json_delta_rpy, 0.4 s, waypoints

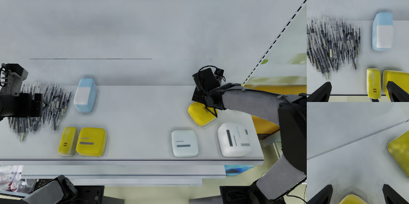R 390 -208 39, 54 -26 -80, -39 -92 3, 80. L 258 418 203, 48 0 -88, 0 -100 0, 88. Camera -17 31 715, 49 0 -87, 0 -100 0

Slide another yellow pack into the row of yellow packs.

{"right": {"position": {"x": 5.0, "y": 2.8, "z": -2.7}, "rotation": {"roll": 0.4, "pitch": -0.8, "yaw": -0.2}}, "left": {"rotation": {"roll": -0.1, "pitch": 0.3, "yaw": -0.1}, "grip": 0.97}}
